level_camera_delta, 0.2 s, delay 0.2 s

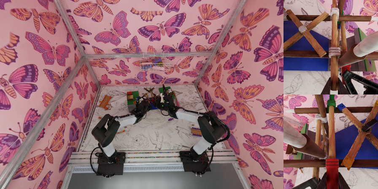R 101 752 522, -59 49 64, 68 72 8, 17. L 57 749 506, 42 46 78, 67 -74 7, 11. Camera 886, -1 77 64, 100 1 0

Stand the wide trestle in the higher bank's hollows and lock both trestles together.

R500500500500500500483 L499502500499500501489
